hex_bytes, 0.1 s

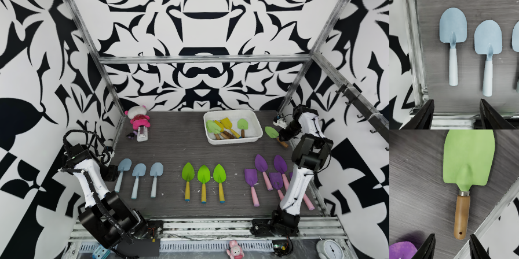R 536 821 583, 1 99 12, 87 -7 49, 44. L -395 745 316, -4 97 24, 100 4 -2, 60. Camera 895, 0 78 62, 100 0 0

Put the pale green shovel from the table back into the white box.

8067FD7EF80A8037FC89E800800800800800800601
